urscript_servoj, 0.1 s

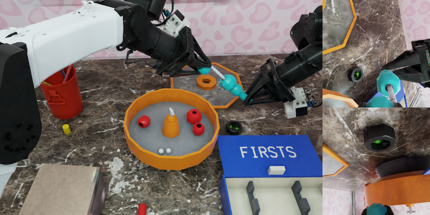R joints -4 122 98 -66 -43 100, 414 -219 102, 5 69 -72, -98 19 11, 16. L joints -33 133 123 -37 38 -37, 444 -100 177, 13 -81 -58, -26 -59 77, 26. Camera -56 19 543, 71 -4 -70, -6 -100 0
servoj([-0.0658, 2.1251, 1.7081, -1.1459, -0.7569, 1.7403]) # right
rq_move(214) # right
servoj([-0.5697, 2.3196, 2.1428, -0.6397, 0.6560, -0.6387]) # left
rq_move(188) # left

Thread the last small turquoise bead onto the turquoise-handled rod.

servoj([-0.0594, 2.1355, 1.7155, -1.1494, -0.7360, 1.7421]) # right
rq_move(254) # right
servoj([-0.5712, 2.3173, 2.1426, -0.6273, 0.6695, -0.6425]) # left
rq_move(215) # left
